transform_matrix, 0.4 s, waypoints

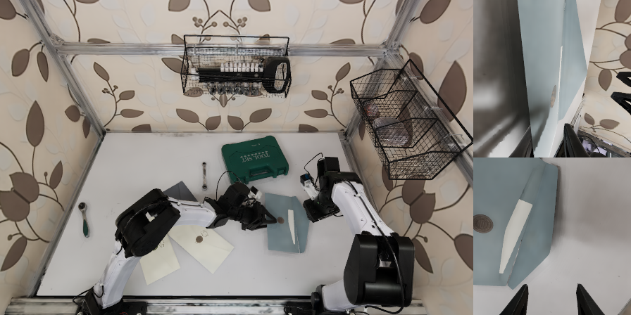R 277 -322 98, 14 -2 -99, 36 -93 7, 46. L 278 -178 39, -3 -87 -49, 1 -50 87, 26. Camera -124 -58 887, 63 0 -78, 0 -100 0
right matrix: 0.922 0.358 0.144 0.277 0.364 -0.931 -0.018 -0.322 0.128 0.069 -0.989 0.098; gripper: 0.046
left matrix: 1.000 0.012 -0.029 0.278 -0.020 -0.495 -0.869 -0.178 -0.025 0.869 -0.495 0.039; gripper: 0.026

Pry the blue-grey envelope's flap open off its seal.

right matrix: 0.922 0.359 0.145 0.277 0.365 -0.931 -0.020 -0.322 0.128 0.071 -0.989 0.098
left matrix: 0.999 0.003 -0.042 0.280 -0.036 -0.490 -0.871 -0.155 -0.024 0.871 -0.490 0.024
